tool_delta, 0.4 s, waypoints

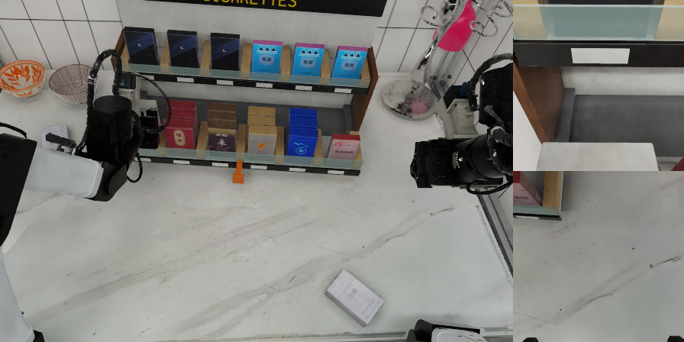R 317 521 399, -1 87 50, 100 -1 3, 70. L -204 618 598, 4 34 94, 100 -1 -4, 49. Camera 742, 4 80 59, 100 -5 0

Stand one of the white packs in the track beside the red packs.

R500500500500500500501 L503498504500499500490
